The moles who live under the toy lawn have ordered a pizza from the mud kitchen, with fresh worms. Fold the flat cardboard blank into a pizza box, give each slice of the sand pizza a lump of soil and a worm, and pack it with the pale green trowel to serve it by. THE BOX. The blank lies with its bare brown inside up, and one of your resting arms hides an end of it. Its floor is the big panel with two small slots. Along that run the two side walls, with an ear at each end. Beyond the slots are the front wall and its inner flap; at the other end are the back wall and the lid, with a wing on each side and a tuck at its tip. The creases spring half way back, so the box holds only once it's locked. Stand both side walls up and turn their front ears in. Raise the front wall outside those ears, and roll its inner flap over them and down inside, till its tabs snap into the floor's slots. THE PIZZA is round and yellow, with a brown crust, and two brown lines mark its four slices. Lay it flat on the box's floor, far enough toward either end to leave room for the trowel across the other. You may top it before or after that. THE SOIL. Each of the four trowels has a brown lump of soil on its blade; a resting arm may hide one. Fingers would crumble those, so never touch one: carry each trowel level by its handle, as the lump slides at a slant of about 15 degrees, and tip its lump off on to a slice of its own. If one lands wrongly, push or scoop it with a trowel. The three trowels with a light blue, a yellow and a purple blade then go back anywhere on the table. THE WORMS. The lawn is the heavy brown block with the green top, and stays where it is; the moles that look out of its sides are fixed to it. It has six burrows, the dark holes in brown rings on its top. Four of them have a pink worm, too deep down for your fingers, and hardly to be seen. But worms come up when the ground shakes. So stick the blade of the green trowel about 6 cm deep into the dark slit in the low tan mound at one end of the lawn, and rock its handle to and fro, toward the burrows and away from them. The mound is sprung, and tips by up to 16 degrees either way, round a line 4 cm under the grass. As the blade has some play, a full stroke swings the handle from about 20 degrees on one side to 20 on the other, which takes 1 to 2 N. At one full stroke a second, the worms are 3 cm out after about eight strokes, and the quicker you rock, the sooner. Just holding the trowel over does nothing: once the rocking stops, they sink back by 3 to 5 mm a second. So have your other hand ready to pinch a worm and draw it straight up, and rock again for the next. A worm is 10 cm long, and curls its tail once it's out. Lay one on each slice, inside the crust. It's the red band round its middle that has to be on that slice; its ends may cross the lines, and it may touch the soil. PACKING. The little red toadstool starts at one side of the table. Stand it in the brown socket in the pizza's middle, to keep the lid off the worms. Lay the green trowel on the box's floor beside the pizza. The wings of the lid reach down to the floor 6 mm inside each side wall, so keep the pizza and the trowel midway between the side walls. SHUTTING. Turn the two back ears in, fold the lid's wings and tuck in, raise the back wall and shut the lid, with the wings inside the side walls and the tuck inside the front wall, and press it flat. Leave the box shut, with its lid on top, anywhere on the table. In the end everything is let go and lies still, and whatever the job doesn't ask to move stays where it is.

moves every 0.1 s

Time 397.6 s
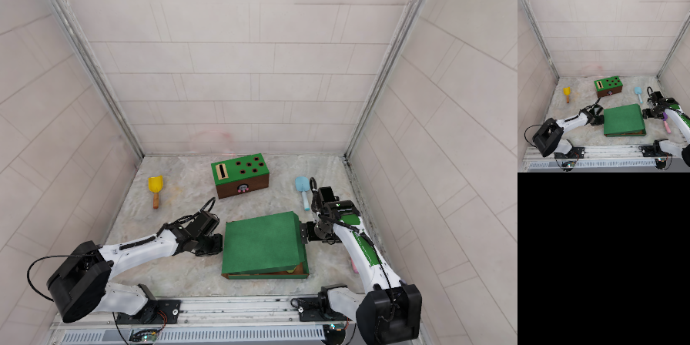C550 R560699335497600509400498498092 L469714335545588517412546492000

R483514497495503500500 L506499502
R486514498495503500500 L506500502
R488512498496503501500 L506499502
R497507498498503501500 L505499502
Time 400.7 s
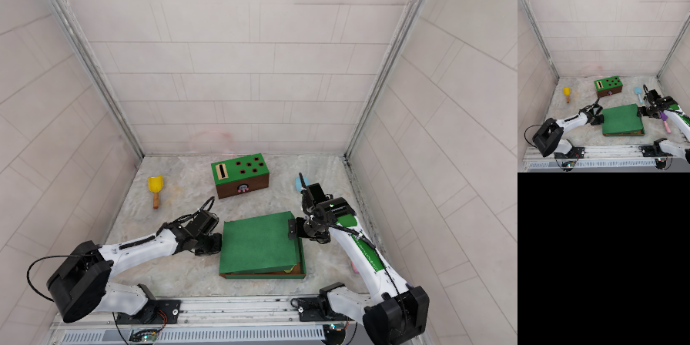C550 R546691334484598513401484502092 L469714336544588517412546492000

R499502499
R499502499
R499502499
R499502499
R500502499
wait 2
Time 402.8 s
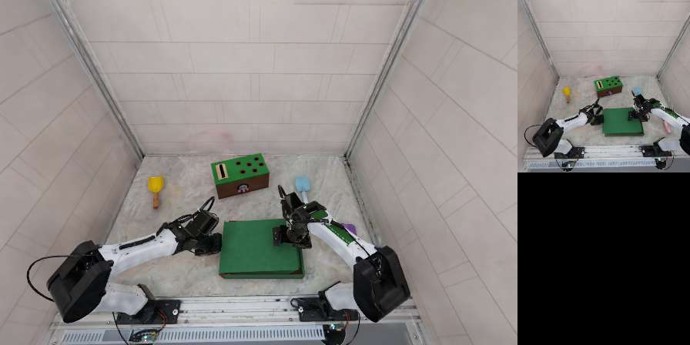C550 R534711332481598496402481501093 L469714336544588517412546492000

R499507503501502486500 L500500500500500501500
R503505504502501483500 L501500500500500502500
R507501506502502485500 L501500500500501503500
R512497506503502487500 L501501499500501504500
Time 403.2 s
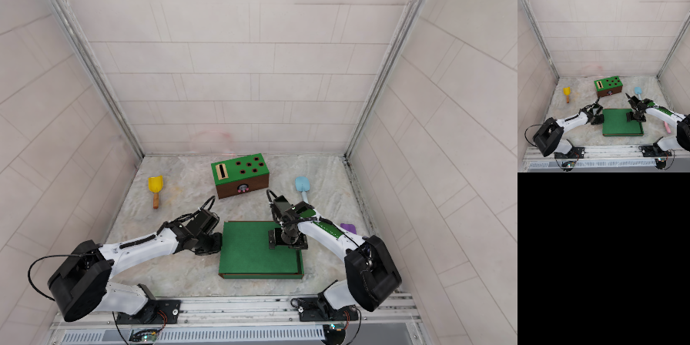C550 R534714332494600496400494500093 L469713336544588517411545491000

R520493505502502493500 L500501499500500505500
R525490503501501496500 L500501498500501506500
R530491502501501502500 L500501498500501507500
R535492500501500505500 L500501498500500508500
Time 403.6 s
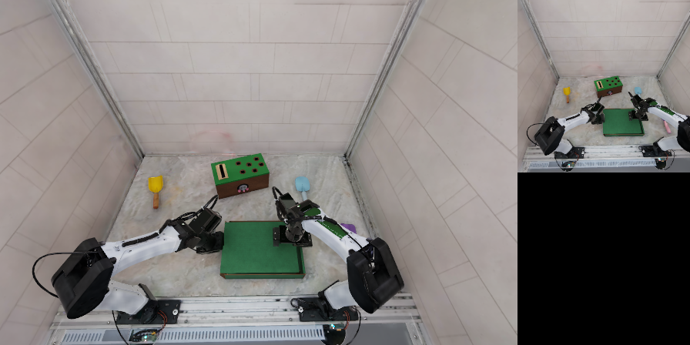C550 R540713335495600499400495504093 L470713337540590517410542493000

R530500496500498510500 L498502497500500509500
R518506494499496515500 L497503497499500510500
R505510495499494521500 L498502497499500509500
R497511498501494524500 L499502497499499509500
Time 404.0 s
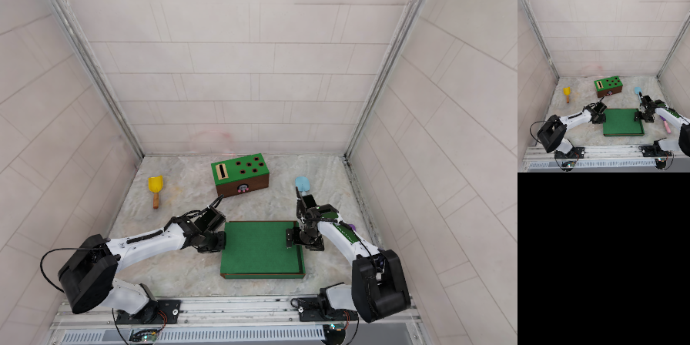C550 R547717333481598496402481507093 L470713337533593517406534493000

R485506501503494520500 L503501497500499508500
R479503501503495513500 L507500497500499507500
R475501501503495507500 L513499497500499505500
R474499501502497504500 L517499497499499503500
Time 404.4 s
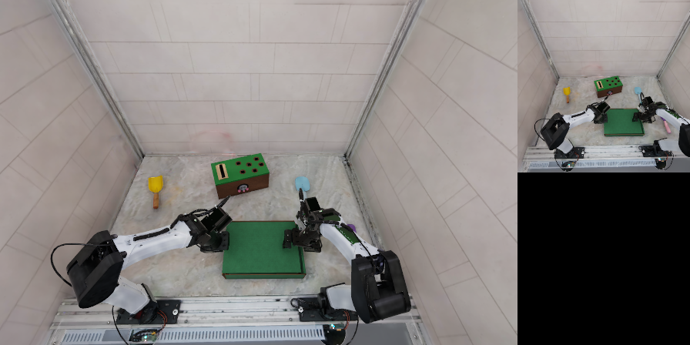C550 R541718333469595498405469502093 L472712337526595517404528494000

R474498501501500504500 L521500497
R475498501500502503500 L525500498500499499500
R475498500499501506500 L528499499500499495500
R475498500499500508500 L533498499501500491500
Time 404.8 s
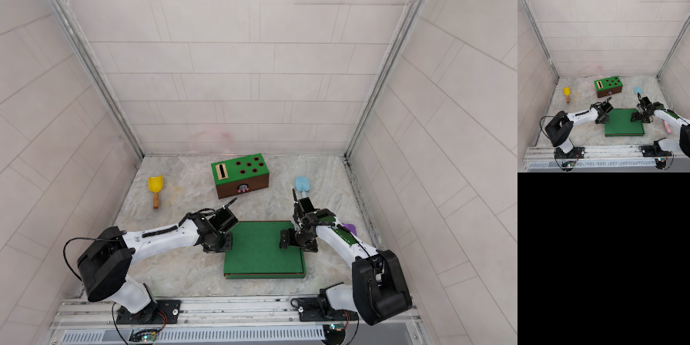C550 R540718333473596499404473503093 L472713337518597516402520491000

R475499500499499509500 L535497499501501488500
R474499500499499510500 L537496500501501486500
R475503500499499510500 L538496500501502485500
R475507500498499511500 L538496500501502485500
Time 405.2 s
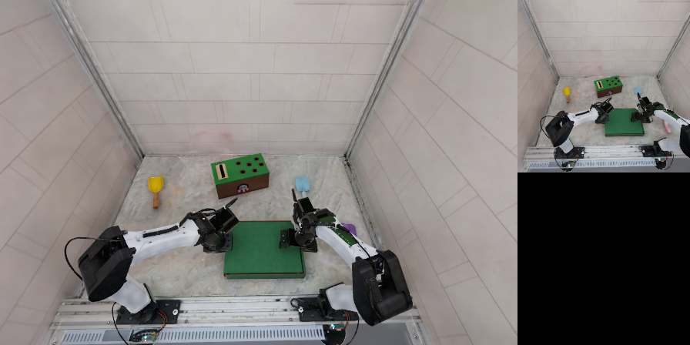C550 R540718333473596499404473503093 L472713337517597517402519490000

R476511500498499511500 L537496500501502485500
R476515500499499511500 L537496500501502485500
R484513501499499510500 L529496500501503486500
R491511501499499510500 L522496500501503486500
R499510501499498508500 L511496499501503487500
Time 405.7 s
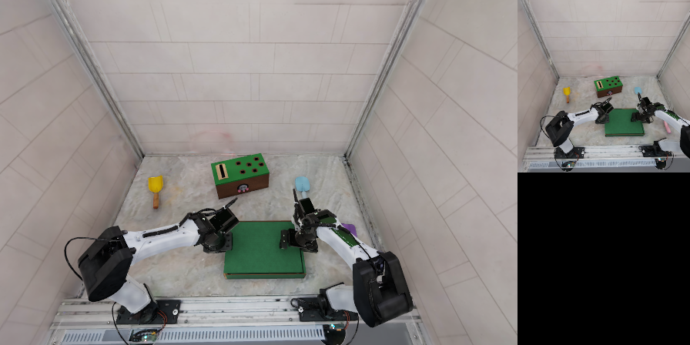C550 R539718333471596500404471504093 L472713337519597516403520490000

R506509501499498507500 L499496499501503488500
R512500500499497504500 L487492499501502490500
R517492499 L475488498501502494500
R522478498499497499500 L465478496500502495500
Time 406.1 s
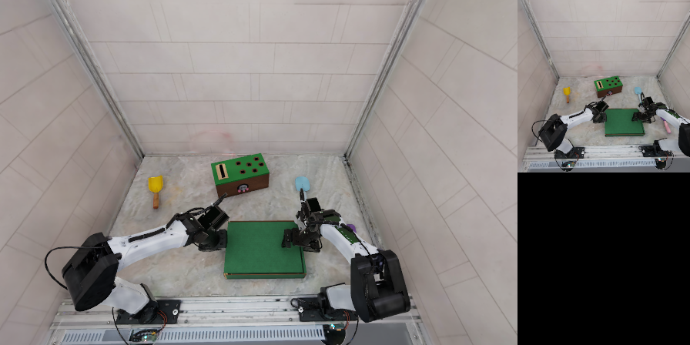C550 R542719334466594498406466504093 L469709339529594518405531491000

R524464497499497498500 L460470492499503494500
R530453498501497499500 L456465489498504494500
R535449496501497499500 L455465485497505494500
R541451490499496499500 L470480482495505498500
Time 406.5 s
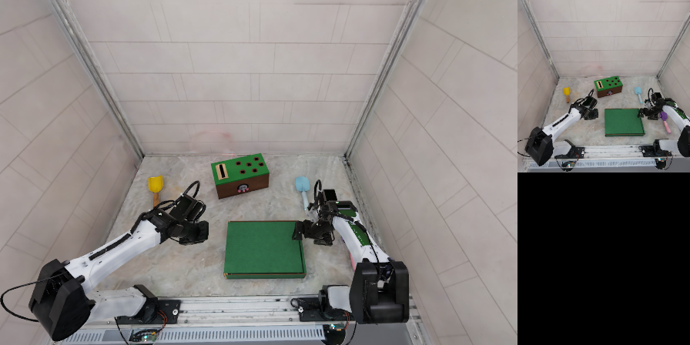C550 R552706337466594502406466505093 L455697340536591523408539489000

R541453487497495499500 L486492483495506499500
R527467485496494499500 L498500485495506500500
R512482484495493500500 L500501489497505500500
R501494484494493500500 L501501492498503500500
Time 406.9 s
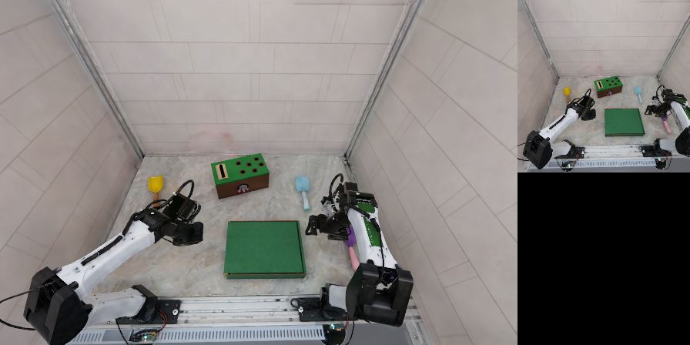C550 R561697336467594502406467504093 L453696338537591518408539491000

R500497487495496500500 L501500494
R501496492497497500500 L501500494
R501496494 L501500495
R501496495 L501500495
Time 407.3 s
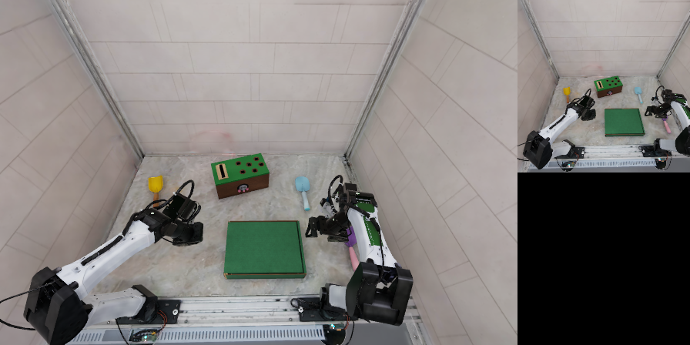C550 R561697335467594500406467502093 L453696338537591518408539492000

R501496495 L501500495
R501496495 L501500495
R501496495 L501500495
R501496495 L500500496
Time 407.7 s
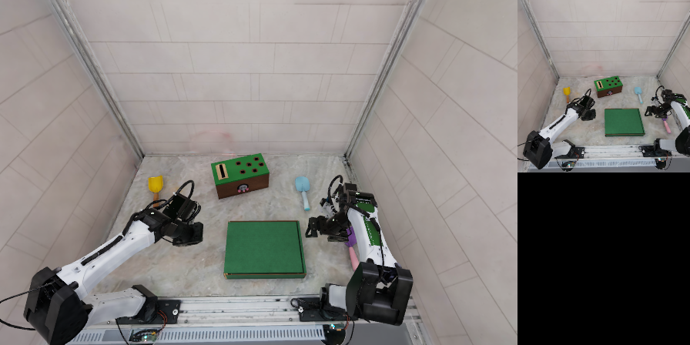C550 R561697335467594499406467502093 L453696337537591518408539491000

R501496496 L500500496
R500496497 L500500497
R500496498 L501500498
R500497499 L501500498
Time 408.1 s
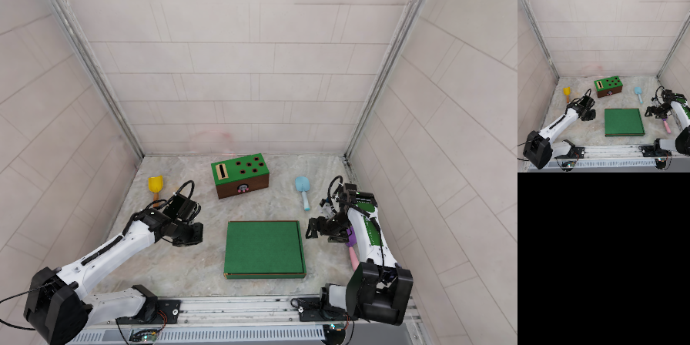C550 R560697334467594498406467502093 L453696337537591517408539492000

R501497500 L500500498
R501497500
R501497500
R501497501
R501497501
R501497501
R500497500
R500497500
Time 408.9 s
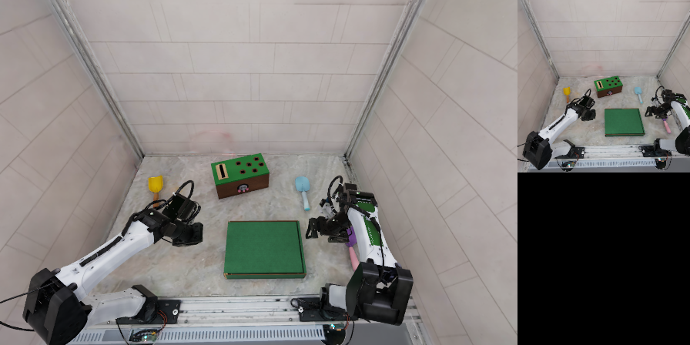C550 R560697334467594497406467502093 L453695337537591518408539492000

R500498500 L500501498
R501498500 L500501499
R501498501
R501498501
R500498501
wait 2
L500501500500500500540
L500501500500500500540
L500501500500500500540
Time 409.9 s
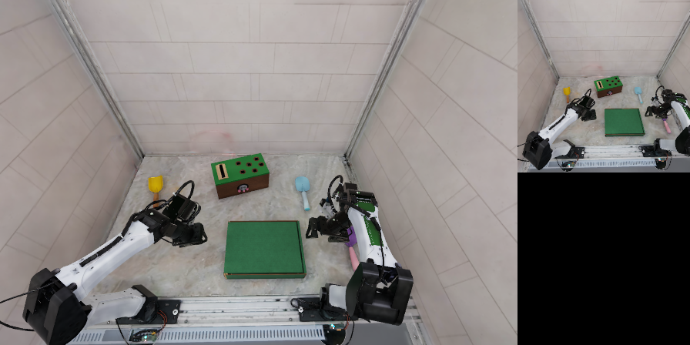C550 R560696334467594498406467501093 L453695337537591517408539492043

L500501500500500500521
L500501499500500500513
hold
hold
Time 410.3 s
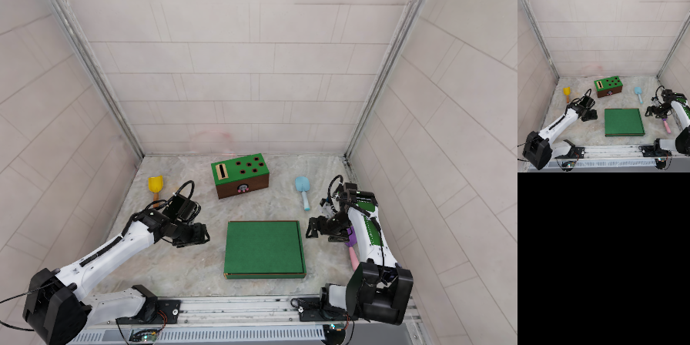C550 R561696334467594498406467501093 L453695337537591517408539492059

hold
hold
hold
hold
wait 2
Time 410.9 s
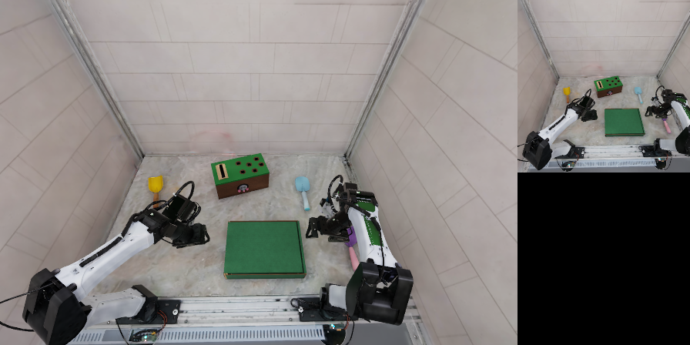C550 R561696334467594498406467501093 L453696336537591517408539492059

hold
hold
hold
hold
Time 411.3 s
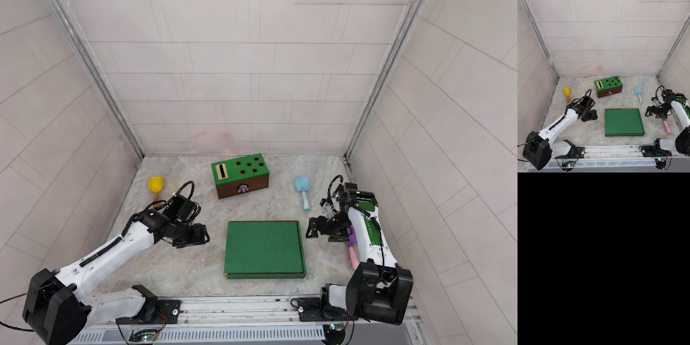C550 R561696334467594498406467501093 L453696336537591517408539492059

hold
hold
hold
hold
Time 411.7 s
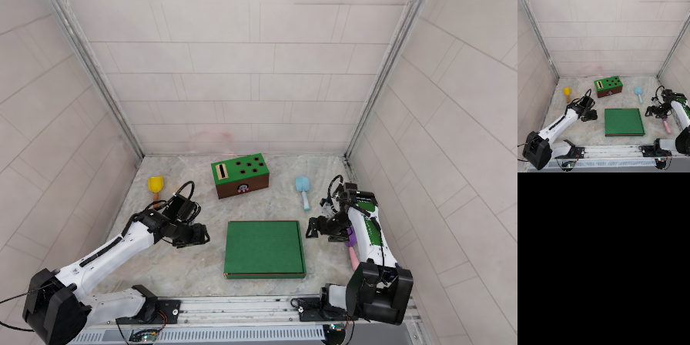C550 R561696334467594498406467501093 L453696336537591517408539492059

done
